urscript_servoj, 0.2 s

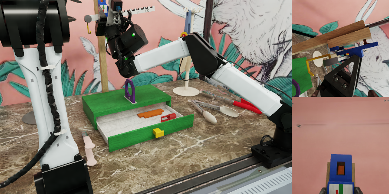R joints 46 149 127 77 26 -33, 492 94 407, 69 6 72, 8 -100 1, 28. L joints 5 96 102 -28 59 -48, 454 201 407, 55 -81 -20, -20 -36 91, 54. Camera -320 291 410, 84 -37 -38, -40 -91 0
servoj([0.8018, 2.6070, 2.2089, 1.3516, 0.4610, -0.5712]) # right
rq_move(178) # right
servoj([0.0901, 1.6814, 1.7793, -0.4849, 1.0267, -0.8336]) # left
rq_move(109) # left

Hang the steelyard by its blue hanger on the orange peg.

servoj([0.7959, 2.6294, 2.2511, 1.3306, 0.4576, -0.5655]) # right
rq_move(255) # right
rq_move(111) # left
